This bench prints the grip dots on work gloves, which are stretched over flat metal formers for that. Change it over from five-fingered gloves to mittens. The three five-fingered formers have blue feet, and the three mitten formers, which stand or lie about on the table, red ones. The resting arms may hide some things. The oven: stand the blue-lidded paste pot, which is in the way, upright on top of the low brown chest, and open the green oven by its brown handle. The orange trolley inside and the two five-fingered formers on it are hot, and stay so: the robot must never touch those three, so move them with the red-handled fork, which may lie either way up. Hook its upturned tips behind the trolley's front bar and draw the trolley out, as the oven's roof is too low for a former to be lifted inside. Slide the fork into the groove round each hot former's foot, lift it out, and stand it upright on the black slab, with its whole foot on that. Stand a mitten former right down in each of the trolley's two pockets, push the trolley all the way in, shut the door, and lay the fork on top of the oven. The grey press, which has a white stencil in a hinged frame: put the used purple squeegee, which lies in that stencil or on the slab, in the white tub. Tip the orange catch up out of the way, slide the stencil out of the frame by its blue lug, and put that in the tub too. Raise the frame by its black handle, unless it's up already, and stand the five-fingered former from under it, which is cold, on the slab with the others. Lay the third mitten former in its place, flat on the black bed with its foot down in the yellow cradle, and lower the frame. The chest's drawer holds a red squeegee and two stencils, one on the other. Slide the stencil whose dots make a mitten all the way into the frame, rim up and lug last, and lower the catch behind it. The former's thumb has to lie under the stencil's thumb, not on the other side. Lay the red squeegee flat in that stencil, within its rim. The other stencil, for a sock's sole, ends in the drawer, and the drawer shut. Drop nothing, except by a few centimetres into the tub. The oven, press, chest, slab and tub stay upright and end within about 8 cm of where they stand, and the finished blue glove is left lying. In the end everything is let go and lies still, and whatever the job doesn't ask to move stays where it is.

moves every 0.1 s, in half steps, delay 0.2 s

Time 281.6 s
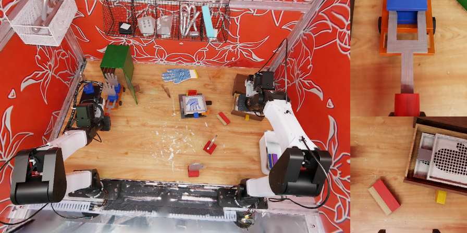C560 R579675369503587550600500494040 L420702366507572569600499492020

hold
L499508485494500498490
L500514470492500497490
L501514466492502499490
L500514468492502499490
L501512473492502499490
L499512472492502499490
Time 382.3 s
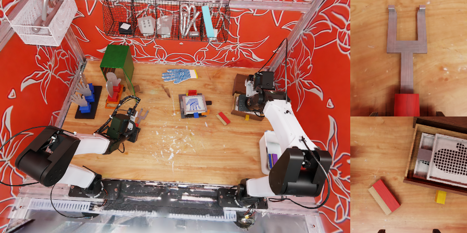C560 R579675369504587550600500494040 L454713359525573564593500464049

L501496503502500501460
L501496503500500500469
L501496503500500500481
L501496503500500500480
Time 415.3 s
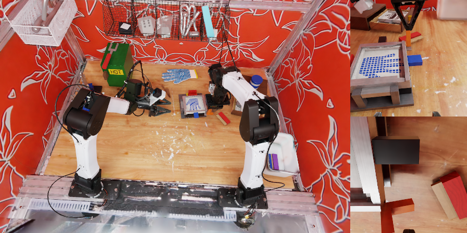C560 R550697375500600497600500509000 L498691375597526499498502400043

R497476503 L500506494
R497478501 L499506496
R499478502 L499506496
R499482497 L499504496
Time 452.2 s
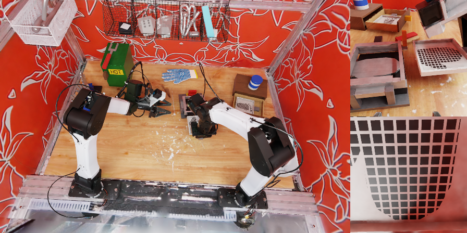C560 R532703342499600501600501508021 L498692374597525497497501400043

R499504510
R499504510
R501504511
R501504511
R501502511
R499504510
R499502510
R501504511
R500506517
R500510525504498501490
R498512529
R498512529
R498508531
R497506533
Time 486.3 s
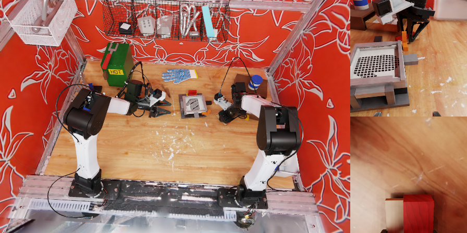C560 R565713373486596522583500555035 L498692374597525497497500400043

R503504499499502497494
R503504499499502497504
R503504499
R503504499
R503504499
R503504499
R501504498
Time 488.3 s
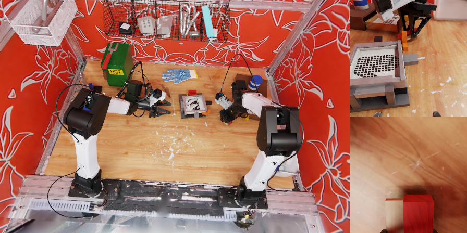C560 R567708372489598517586500551035 L498692374597525497497500400043

R393400558500564500500
R368448558501566504500
R357486552502566507500
R371524542505554510500
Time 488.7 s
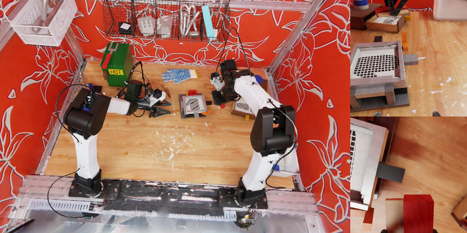C560 R555689383494597525593496535035 L498692374597525497497500400043

R386542541509542510500
R439558517502524505500
R479564505497512501500
R503540503497506501500
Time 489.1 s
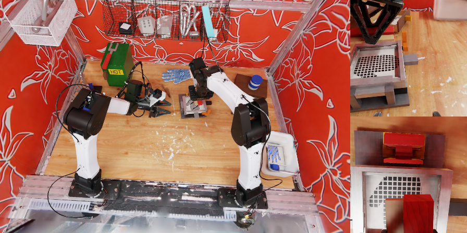C560 R529692389499596528599498513035 L498692374597525497497500400043

R508524503
R504502506
R506494502501500504500
R506494500
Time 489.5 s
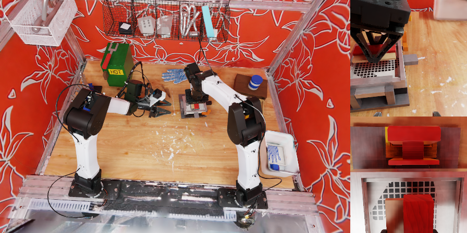C560 R527698389500596527600498509036 L498692374597525497497500400043

R506494500
R506494502
R504494501
R504494501
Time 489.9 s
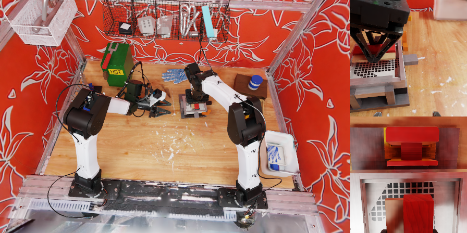C560 R528698389500596527600498509036 L498692374597525497497500400043

R504494501
R504494501
R502494501
R498492499
R496492499
R494492498
R496490501
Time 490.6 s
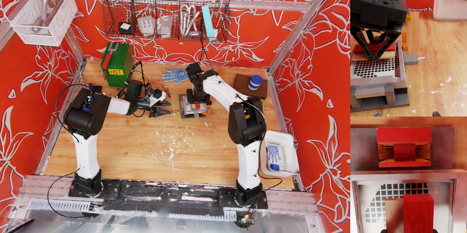C560 R529698389500597526600498508036 L498692374597525497497500400043

R496488501
R495488502
R494494506505500504500
R492502512508502507500
R492512510507502505500
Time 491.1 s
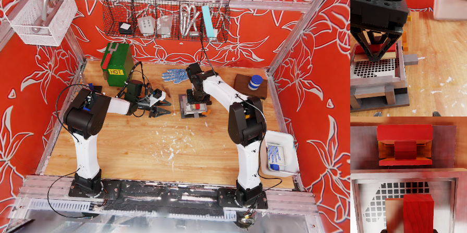C560 R529699389500597526600498508036 L498692374597525497497500400043

R493516508505502504500
R494512511
R495510509
R496512505501502503500
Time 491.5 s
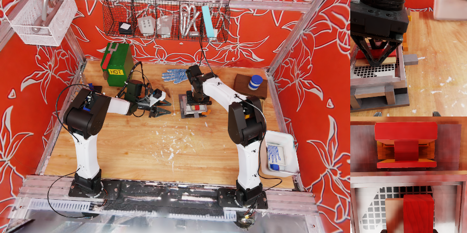C560 R529701389499596527600499508036 L498692374597525497497500400043

R497516501
R498516499497502501500
R499514497
R499512497
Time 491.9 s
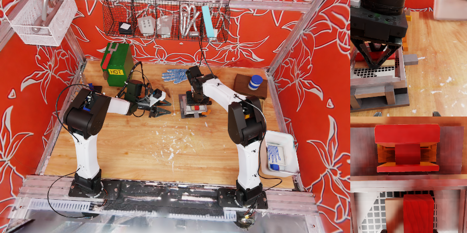C560 R528702389499596528600499508036 L498692374597525497497500400043

R501508496
R504504495499502497500
R504504495
R504504495
R502504494
R502504494
R502504494
R502504494
R502504494
R502504494
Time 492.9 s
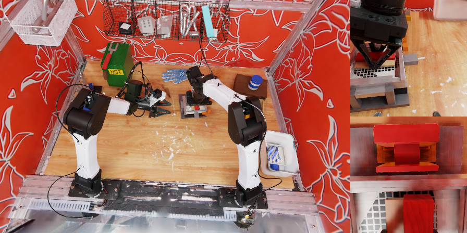C560 R529703389498596528600500507035 L498692374597525497497500400043

R502504494
R502504494
R501504496
R501504496
R501504496
R501504496496500499515
R501504496496500499515
R501504498498500499511
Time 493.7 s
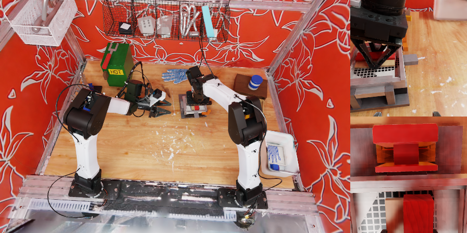C560 R529703389498596528600500506035 L498692374597525497497500400043

R499502504
R498500506
R495498507
R499466491498498499500
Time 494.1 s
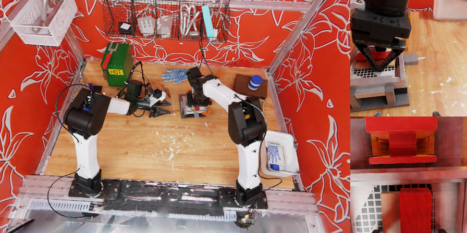C560 R529703388499597526600499506049 L498692374597525497497500400043

R502436477494498498500
R514414454483496500494
R523398438478494503494
R525416439475494504488
R527446446475494504488
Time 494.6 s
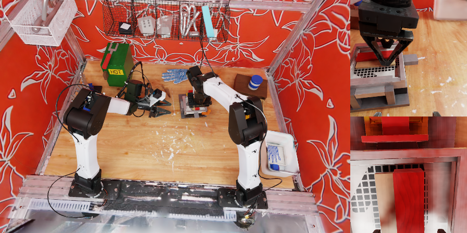C560 R531699384502598519600497507046 L498692374597525497497500400043

R525476458475494504488
R518490466479494505488
R510490476484492505488
R506490483487492506488
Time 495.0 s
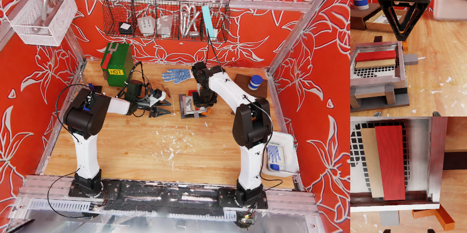C560 R536693376502600507600497507029 L498692374597525497497500400043

R502490488490494505488
R503492499496496505490
R503494510501498504493
R504496514501498504495
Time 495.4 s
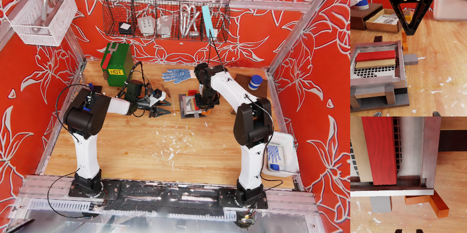C560 R538693373502600500600498508010 L498692374597525497497500400043

R502496513
R498496512
R496496511
R494496511
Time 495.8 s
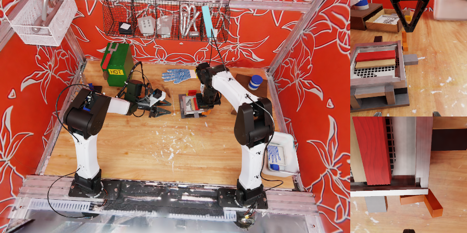C560 R539693373502600500600498507000 L498692374597525497497500400043

R495498509
R496502505
R496502505
R496502505
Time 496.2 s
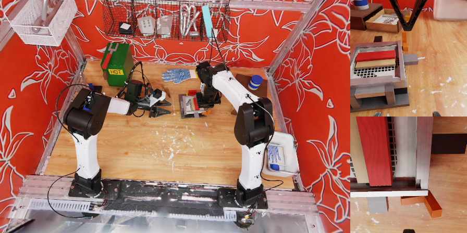C560 R539692374501600501600499508000 L498692374597525497497500400043

R496502505
R496502505
R496502505
R497502503
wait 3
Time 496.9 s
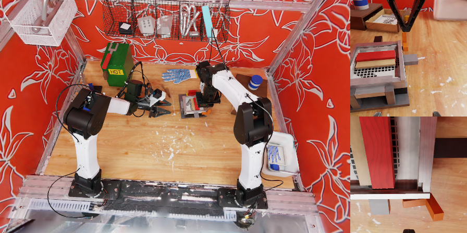C560 R538692374500600501600500509000 L498692374597525497497500400043

hold
R499526504502502501500
R497550509
R498562506
R499562502
R500548500500502500500
R499536504
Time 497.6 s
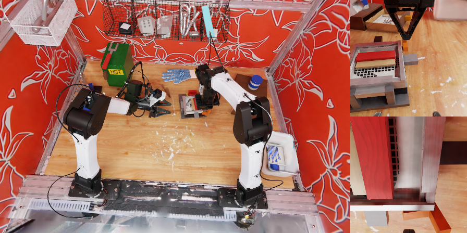C560 R538698374500600500600500509000 L498692374597525497497500400043

R499532502
R502534494498502499500
R502528494
R503528492
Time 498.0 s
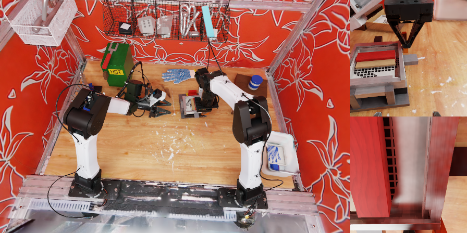C560 R538702374500600500600500509000 L498692374597525497497500400043

R501520496498502499500
R502510501501500498500
R502512501
R502512501
R495492490
R490470480499502497500
R488454475497502497500
R488436473
R481418487504502501500
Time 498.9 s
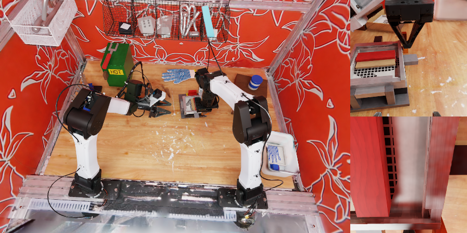C560 R538702373500600499600500509000 L498692374597525497497500400043

R480410497509502503500
R485426499509502503500
R490448492508502503500
R496472488
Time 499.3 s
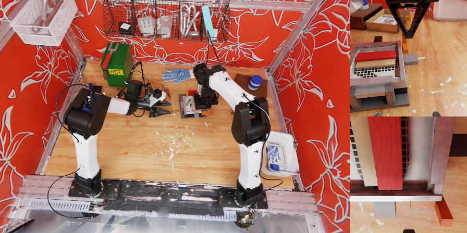C560 R536693374500600499600500510000 L498692374597525497497500400043

R499484491502502501500
R499490497
R501492498
R499492497
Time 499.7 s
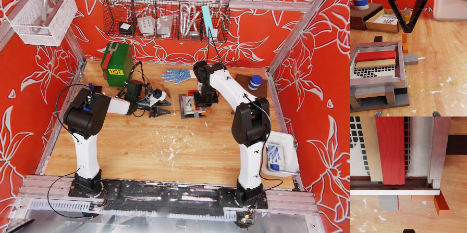C560 R536691374500600499600500510000 L498692374597525497497500400043

R497492497
R497492497
R497492497
R497492497
R496492499
R497488501
R497488501
R499490502
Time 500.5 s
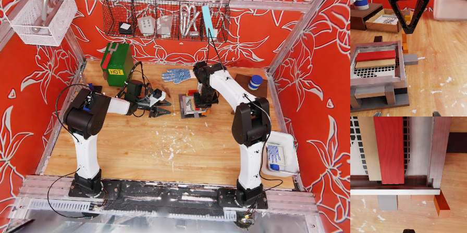C560 R536692373500600499600500510000 L498692374597525497497500400043

R497492501
R498492499
R498492499
R500492500
R499492502
R497494501
R497492501
R497494501
R499494502
R497492501
R501490490501502498500
R505488479
R519470475513504498500
R529452478526506498500
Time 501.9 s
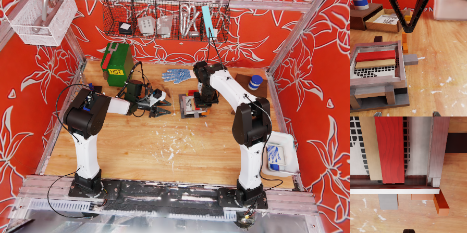C560 R536691373500600499600500509000 L498692374597525497497500400043

R542450500541510497500
R553458525550514496500
R562476536551516494500
R570486541551516494500
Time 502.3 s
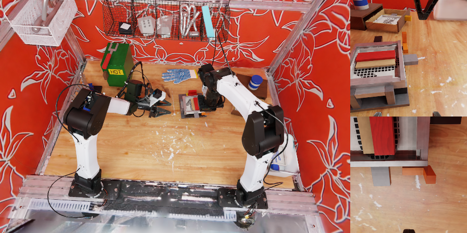C560 R540686366499600509600500507000 L498692374597525497497500400043

R572490544551516494500
R569486545553516495500
R567482546555514494500
R567480546555514494500
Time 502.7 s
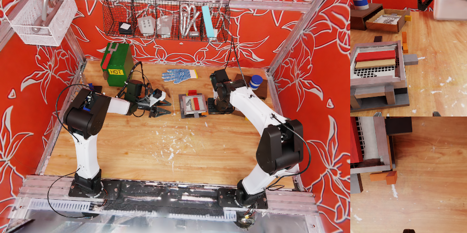C560 R551686366502596527600498499000 L498692374597525497497500400043

R568482547556512492500
R570484548558512492500
R570484548558512492500
R570480548560514493500
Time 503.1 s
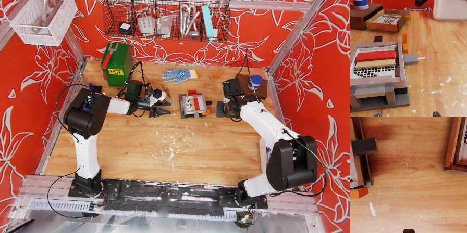C560 R559686367506590544600498491000 L498692374597525497497500400043

R570476549562514492500
R570476548565514491500
R571484539560512491500
R573490534556512490500
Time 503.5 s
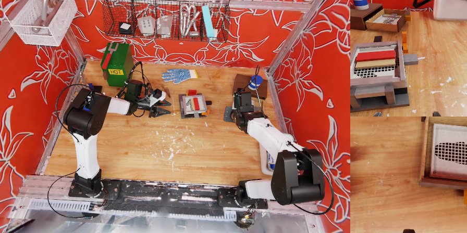C560 R571690368512577563598499483000 L498692374597525497497500400043

R558498528543510492500
R541504529532506492500
R529500533530502493500
R526502530527502495500
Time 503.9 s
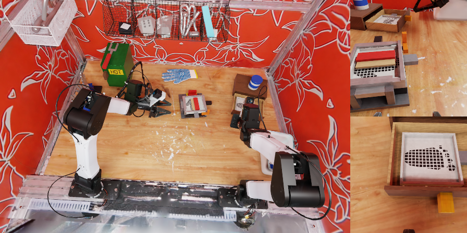C560 R582696367519566573597500475000 L498692374597525497497500400043

R527502526525502494500
R526498528527502495500
R521502531521502495500
R515506531514500496500
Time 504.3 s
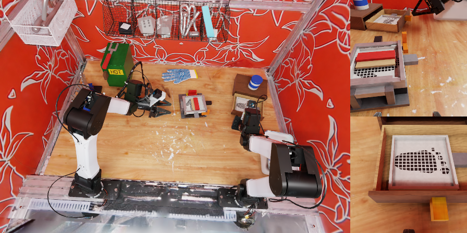C560 R586701368521560577596501473000 L498692374597525497497500400043

R510506531510500497500
R511504529510500497500
R511500529508500496500
R509494529510500497500
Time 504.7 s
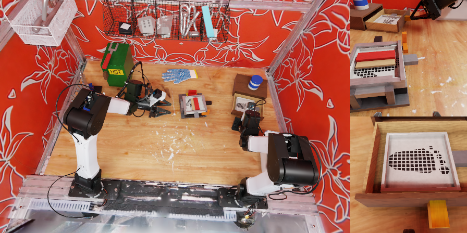C560 R587705370522559578596501472000 L498692374597525497497500400043

R510484527510500495500
R508480526512500496500
R507484522508500496500
R507490515506500496500
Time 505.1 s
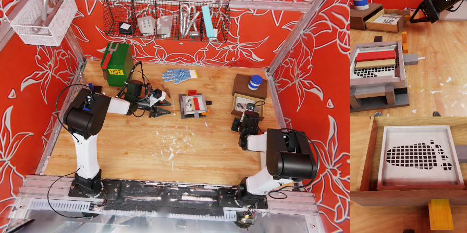C560 R587707370522560577596501472000 L498692374597525497497500400043

R507494511503500497500
R507496511
R507496511
R507496511
R507496511
R507496511
R507496511
R507496511
R507496511
R505494510
R502492511
R502488511
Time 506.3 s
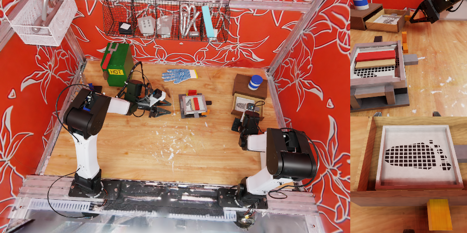C560 R588708370522560577596500472000 L498692374597525497497500400043

R502488511
R503490510
R503490510
R507496522501502498500
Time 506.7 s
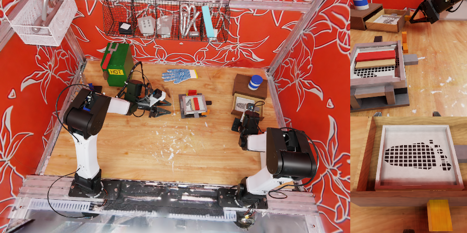C560 R588708370522560577596500472000 L498692374597525497497500400043

R510504531
R510504537498500499500
R509506535
R510500539
R512502546
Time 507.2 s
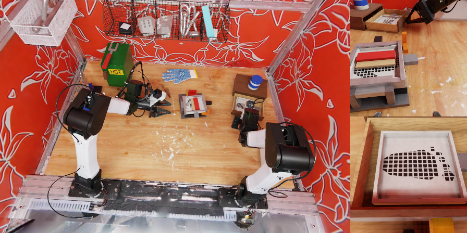C560 R589709374523560576596499472000 L498692374597525497497500400043

R515504556
R517502561497498501500
R518502563
R518504563
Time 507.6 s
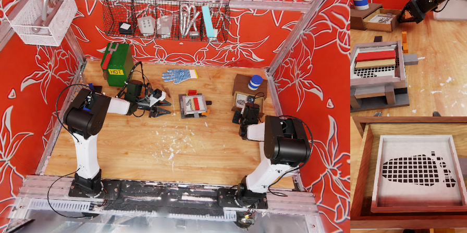C560 R591709381523560577596499472000 L498692374597525497497500400043

R518504563
R518504565
R511504542
R510504537
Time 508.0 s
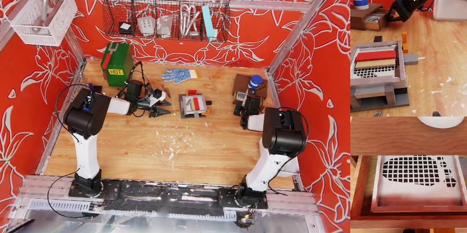C560 R594709393522560577596500472000 L498692374597525497497500400043

R510502533
R508502532
R507502528
R507500523500500500500
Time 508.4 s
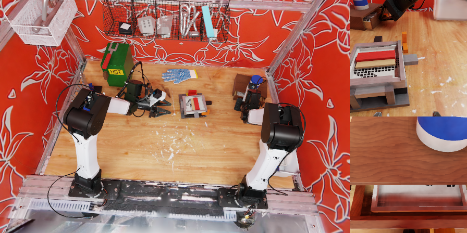C560 R596709399522561576596499473000 L498692374597525497497500400043

R506500525
R506500525
R506500519
R504500518
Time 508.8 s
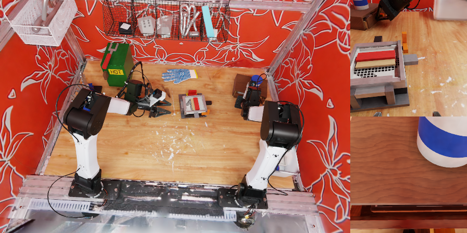C560 R597709403522561576596499472000 L498692374597525497497500400043

R506500519
R505498521503500499500
R505498516
R504498514
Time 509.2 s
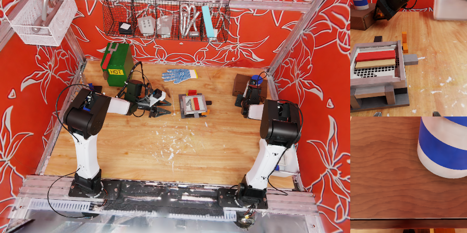C560 R598709405522561576596499472000 L498692374597525497497500400043

R503496510
R502496507
R502496507
R502496507
R502496507
R502496507
R502496507
R502496507
R502496507
R502496507
R502496507
R502496507
R502496505
R502496505
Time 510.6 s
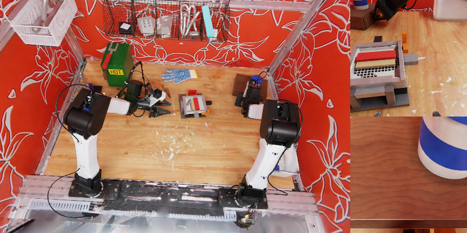C560 R598709405522561576596499473000 L498692374597525497497500400043

R501494504
R501494503
R501494503
R497486490502502501500 L486492487494504500500
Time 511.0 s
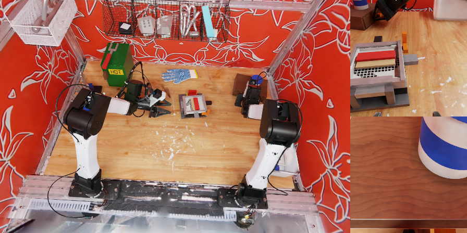C560 R598709406522561576596499473000 L498692374597525497497500400043

R495480479500504500500 L472486471487508502500
R482468443495502502540 L449464476484502503500
R469456407489502502540 L426438487488494504500
R459446391477496505540 L406434497485468512526
R457450392466492505531 L398448494480446523526
